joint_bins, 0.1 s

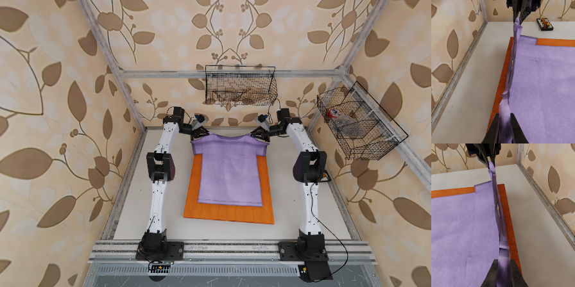R joints 2 144 137 -60 -63 -62, 538 -135 178, 14 90 -41, 98 -17 -4, 12. L joints -4 150 148 -64 63 66, 546 117 181, 12 -90 -41, -99 -11 -4, 11. Camera -124 60 913, 63 1 -78, 1 -100 -1

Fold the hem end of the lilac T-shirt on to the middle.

128 136 136 129 127 140 0 128 128 121 141 126 115 0
